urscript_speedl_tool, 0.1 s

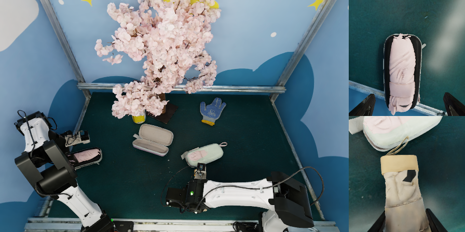R 128 810 257, 22 83 51, 97 -14 -19, 50. L -417 778 400, 26 96 9, 36 0 -93, 91. Camera 885, 2 79 62, 100 -2 0

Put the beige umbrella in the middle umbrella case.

speedl(in_tool([0.056, -0.054, 0.018, 0.34, -0.11, -0.59]), a=5) # right
rq_move(131) # right
speedl(in_tool([0.000, 0.000, 0.000, 0.00, 0.00, 0.00]), a=5) # left
rq_move(0) # left
